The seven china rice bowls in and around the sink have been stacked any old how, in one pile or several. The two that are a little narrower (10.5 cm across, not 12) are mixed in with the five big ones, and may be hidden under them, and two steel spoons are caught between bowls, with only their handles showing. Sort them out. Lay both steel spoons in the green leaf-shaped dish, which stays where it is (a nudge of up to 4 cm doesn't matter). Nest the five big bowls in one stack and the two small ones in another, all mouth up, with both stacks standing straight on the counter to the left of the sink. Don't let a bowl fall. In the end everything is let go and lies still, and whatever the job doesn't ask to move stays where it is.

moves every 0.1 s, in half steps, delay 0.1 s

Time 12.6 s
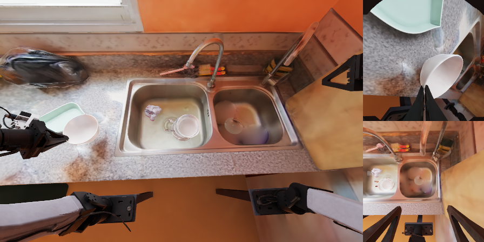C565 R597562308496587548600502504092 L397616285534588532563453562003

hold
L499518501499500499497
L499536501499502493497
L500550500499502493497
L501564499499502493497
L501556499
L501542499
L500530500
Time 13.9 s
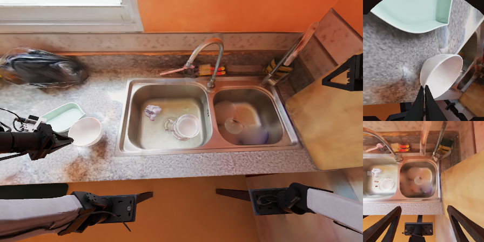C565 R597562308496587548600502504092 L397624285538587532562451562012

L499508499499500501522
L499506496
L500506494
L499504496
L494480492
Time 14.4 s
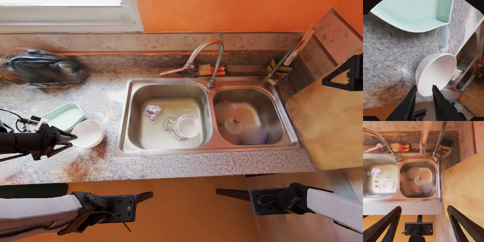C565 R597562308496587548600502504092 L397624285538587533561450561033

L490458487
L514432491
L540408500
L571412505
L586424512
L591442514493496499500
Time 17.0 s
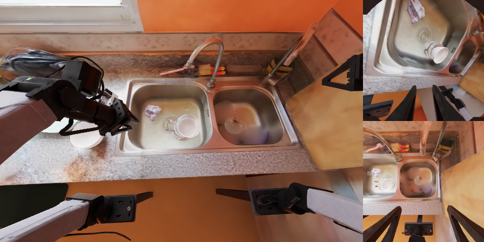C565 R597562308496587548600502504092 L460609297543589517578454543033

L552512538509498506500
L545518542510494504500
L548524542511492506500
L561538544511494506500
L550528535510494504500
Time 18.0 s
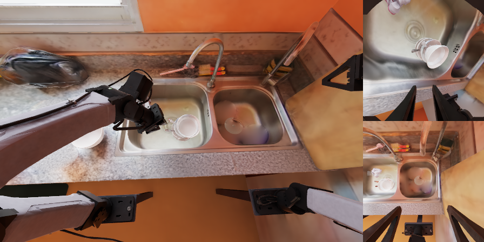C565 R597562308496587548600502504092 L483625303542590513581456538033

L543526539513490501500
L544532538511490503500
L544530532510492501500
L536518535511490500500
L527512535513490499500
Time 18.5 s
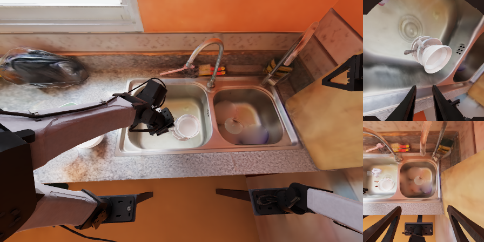C565 R597562308496587548600502504092 L489633305542590514581456539033

L521508532514492500500
L519508530513492501500
L514510525510492501500
L513514521508494503500
L511514520508494503500
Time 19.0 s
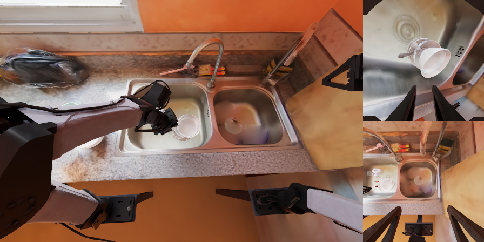C565 R597562308496587548600502504092 L492636307542589516580455539033

L510512518508494503500
L509506517510494501500
L507502516508494503500
L506500514507494501500
L506500514507494501500
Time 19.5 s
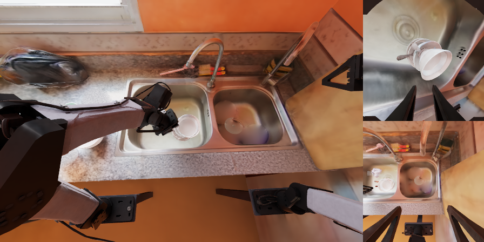C565 R597562308496587548600502504092 L492638307542589516580455539033

L506498514507494501500
L506500514507494501500
L503500511506494503500
L503500508504496501500
L500500506
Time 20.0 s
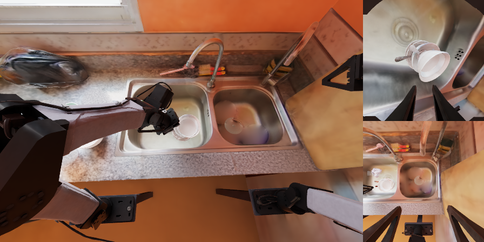C565 R597562308496587548600502504092 L493637309542589520580454539033

hold
hold
hold
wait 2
L503516494509500508500
L506532491517500514500
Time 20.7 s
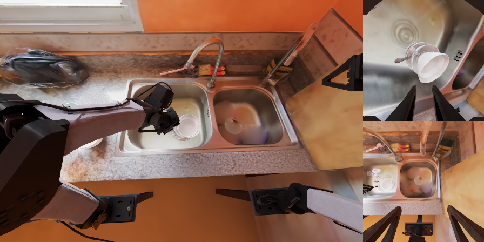C565 R597562308496587548600502504092 L493638309541589522580454539033

L511550491523500520500
L516554501527498521500
L514544520526496514500
L513532532521494507500
L507510535516494501500
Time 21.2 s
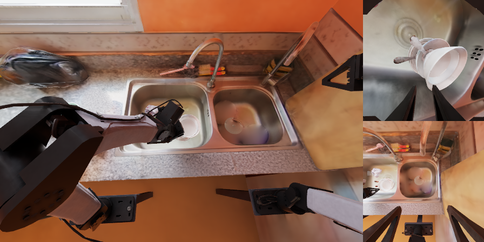C565 R597562308496587548600502504092 L496649305530591529586461533033

L506498528511496500500
L503488523508496497500
L503488520507498499500
L503490517506498497500
L503490514
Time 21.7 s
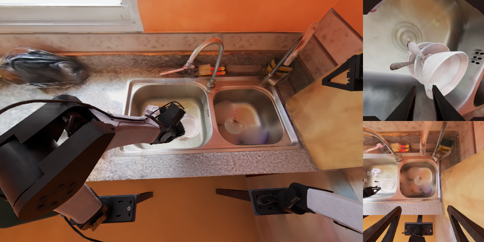C565 R597562308496587548600502504092 L496650307530590532586460532033

L503492511
L501492510
L503492508503498500466
L501494507503500500466
L501494507501500499486
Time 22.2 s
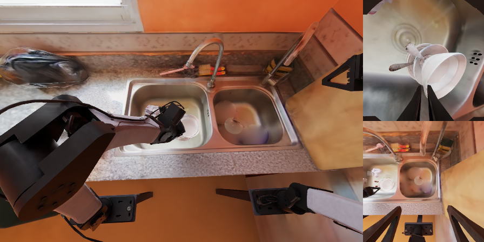C565 R597562308496587548600502504092 L497650308530589533585459532004

L500496503
hold
hold
L503474497
L504450493
L506412486
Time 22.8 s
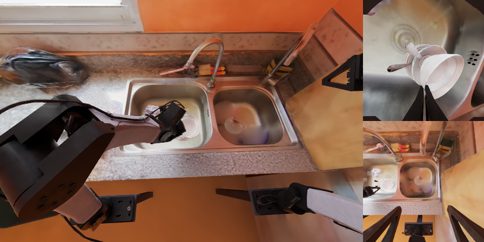C565 R597562308496587548600502504092 L497649308530590533586460532004

L508378483
L491352483
L473346482506500494496
L442356473
L422370468
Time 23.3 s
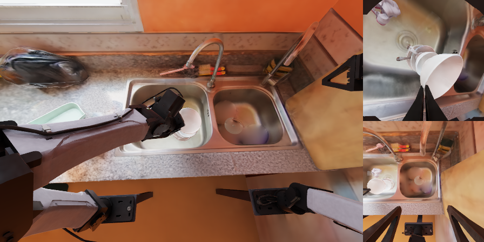C565 R597562308496587548600502504092 L493625305530589535585458533004

L408378468
L409380464497506500496
L409386458496506496496
L405394454496506493496
L411418454494504492496
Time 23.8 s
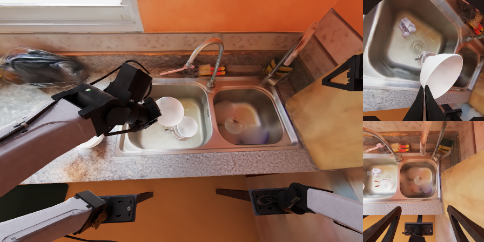C565 R597562308496587548600502504092 L471604303525589537582460540004

L421440452494504492496
L435452455496506490496
L463462463497508489496
L463464469500506489496
L459466473503504486496
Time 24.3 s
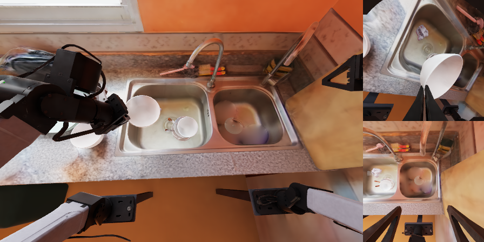C565 R597562308496587548600502504092 L453598297523591534579462548004

L442466473504498484496
L460468478506502486496
L465472476506504486496
L463476475504504484496
L446476475504498484496
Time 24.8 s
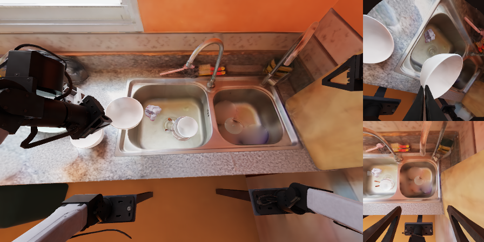C565 R597562308496587548600502504092 L439597293523592533572461557004

L463474480507502487496
L469472480508504486496
L465474482507504484496
L449476480507498484496
L467480487506502486496
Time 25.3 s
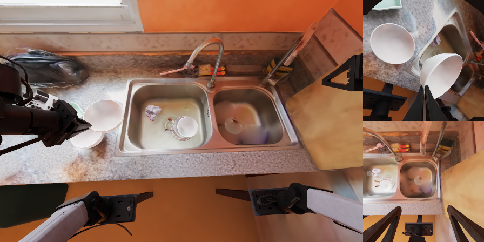C565 R597562308496587548600502504092 L422596288520591535564461566004

L470486487506504483496
L465486487506502483496
L448486485507496482496
L469484492507500484496
L475486494507502484496
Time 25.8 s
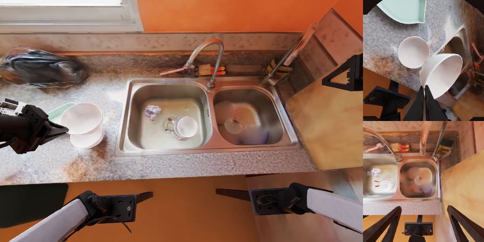C565 R597562308496587548600502504092 L407596284519592535555461574004

L479488496508504483496
L472490494508500483496
L476492496508500486496
L489488500508502486496
L507486504511506486496
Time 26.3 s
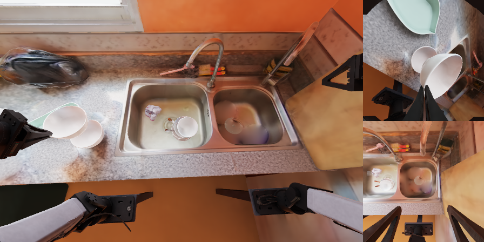C565 R597562308496587548600502504092 L398597282519592534551461577004

L516494507511506486496
L523500508511506486496
L524506510511506486496
L524512510510506484496
L525518508510506484496
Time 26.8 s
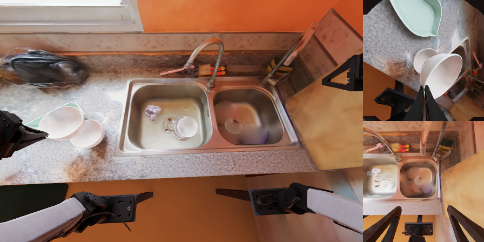C565 R597562308496587548600502504092 L396598281519592534550461577004

L524520510510506484496
L520518511511504486496
L520510514511504489496
L521506513511504489496
L521502513511506489496
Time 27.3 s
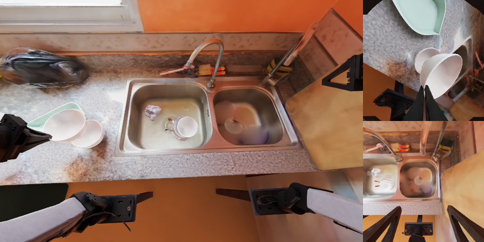C565 R597562308496587548600502504092 L396601281520592534550461577004

L523500511510506487496
L526500511510506487496
L526500511510506487496
L524500510510504487496
L518498510508504489496
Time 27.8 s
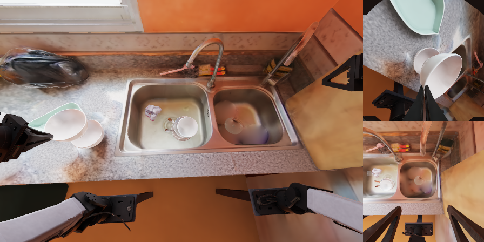C565 R597562308496587548600502504092 L398602281523591535550458576004

L513496507507502493496
L507498504
hold
hold
hold
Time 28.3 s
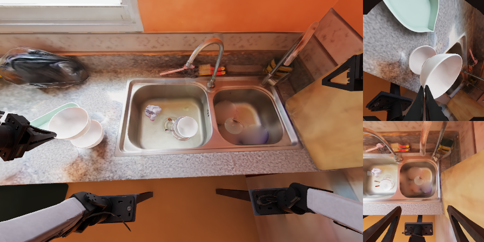C565 R597562308496587548600502504092 L399601282526589538549454574004

hold
L499518499
L497534500501500499496
L496560501503502497496
L492574506506502497496
L489558509
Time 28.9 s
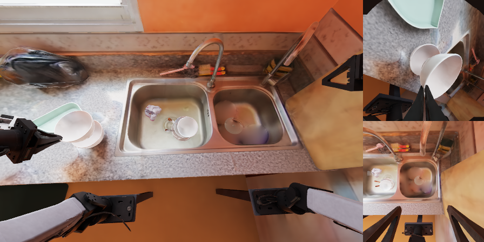C565 R597562308496587548600502504092 L400610281530588537548453574004

L486552511507502501496
L484548513508502503496
L487550510507502501496
L490546504
L492526506504500504496
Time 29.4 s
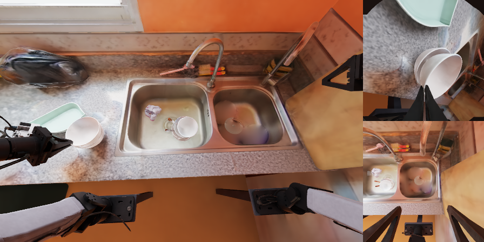C565 R597562308496587548600502504092 L400621281532587538548451573004

L490510507506500506496
L492502506
L494498506
L497498503
hold
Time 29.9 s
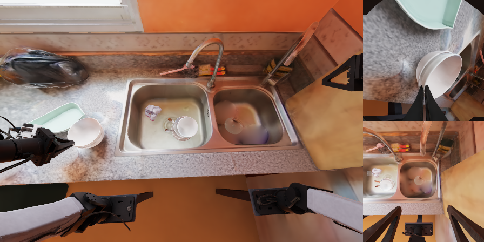C565 R597562308496587548600502504092 L399622282530587540549450572004

L500498500500500500530
L500498500500500500530
L499500499499500501522
L496500496
L496502496
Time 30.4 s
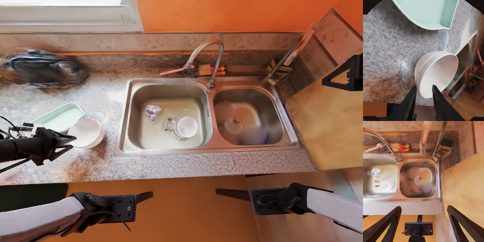C565 R597562308496587548600502504092 L399622283531586541548449571033

L496502496
L493478490
L489456486
L517434480497502503500
L551420477497508506500
L588436474496512504500
L602458477492512503500
L606482475487510499500
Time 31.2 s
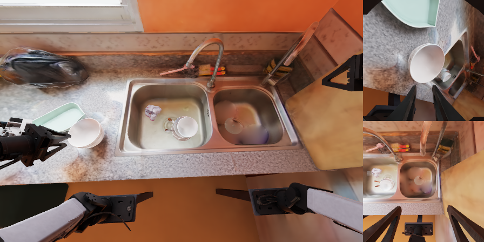C565 R597562308496587548600502504092 L406608282527586544556449565033

L578502473484502493500
L572504478484498496500
L575502487486498497500
L592500490487502501500
L562500491490496501500
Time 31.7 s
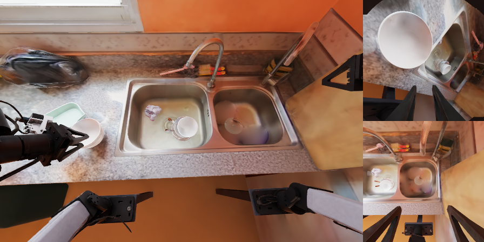C565 R597562308496587548600502504092 L424607281531586539562450560033

L557504497489492503500
L558508504489492503500
L576506511492498506500
L550502513496492507500
L543504522497488508500
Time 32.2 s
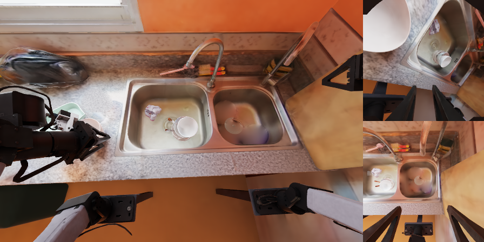C565 R597562308496587548600502504092 L440606281534588533568453556033

L545508531497488508500
L564508538499494510500
L543508534500490508500
L540512542503488508500
L544514549506488508500
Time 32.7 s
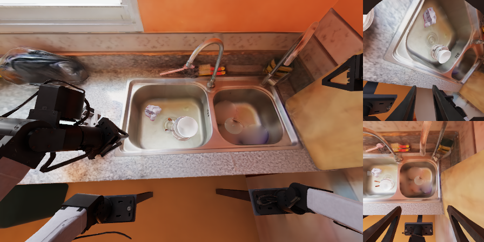C565 R597562308496587548600502504092 L452607283533590530570456556033

L562520556504494510500
L545514548506492508500
L543516554510492507500
L548514559513494507500
L563524565511498508500
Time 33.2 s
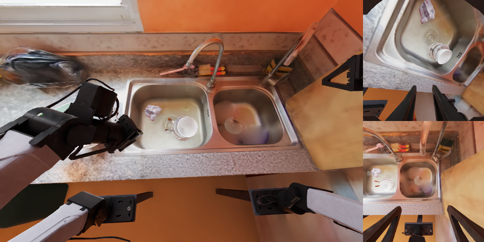C565 R597562308496587548600502504092 L463613288531592526574460554033

L551516556511496506500
L548514562516494504500
L553516566517496503500
L567530569514500506500
L553520561514498506500
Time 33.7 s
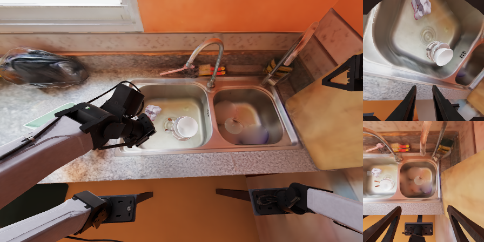C565 R597562308496587548600502504092 L473622293529593522578464550033

L553520563516498504500
L554522565517498503500
L565536568516500504500
L553526555514498503500
L553524555514498503500
